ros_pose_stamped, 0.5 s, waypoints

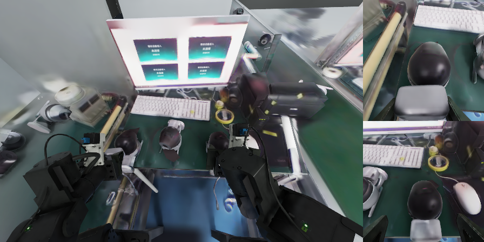R 257 -115 149, 85 0 -52, 0 -100 0, 92. L 242 267 105, 82 6 -58, 8 -100 1, 59. Camera 72 7 521, 61 5 -79, 4 -100 -3
right_pose: {position: {x: 0.2570, y: -0.1147, z: 0.1488}, orientation: {x: -0.872, y: -0.001, z: -0.489, w: 0.001}}
right_gripper: {position: 0.0915}
left_pose: {position: {x: 0.2416, y: 0.2669, z: 0.1049}, orientation: {x: -0.887, y: -0.038, z: -0.460, w: 0.013}}
left_gripper: {position: 0.0590}

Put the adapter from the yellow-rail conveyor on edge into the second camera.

right_pose: {position: {x: 0.2569, y: -0.1148, z: 0.1485}, orientation: {x: -0.872, y: 0.000, z: -0.489, w: 0.001}}
right_gripper: {position: 0.0922}
left_pose: {position: {x: 0.2442, y: 0.2558, z: 0.1084}, orientation: {x: -0.879, y: -0.008, z: -0.477, w: 0.002}}
left_gripper: {position: 0.0179}
